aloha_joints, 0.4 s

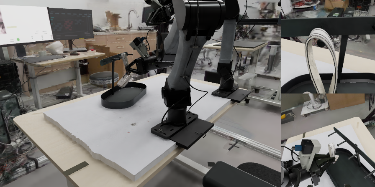R joints 15 91 95 -57 -63 -33, 306 8 335, 4 93 -37, 95 -14 -26, 33. L joints -40 60 19 12 -57 -25, 287 173 147, 91 33 -27, 34 -94 0, 11. Camera -306 743 327, 64 -69 -34, -74 -68 0
[-0.694, 1.048, 0.324, 0.216, -0.988, -0.430, 0.11, 0.264, 1.590, 1.657, -0.988, -1.092, -0.576, 0.36]

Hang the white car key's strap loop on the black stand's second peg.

[-0.649, 1.052, 0.338, 0.228, -0.949, -0.392, 0.00, 0.264, 1.590, 1.657, -0.988, -1.092, -0.576, 0.37]
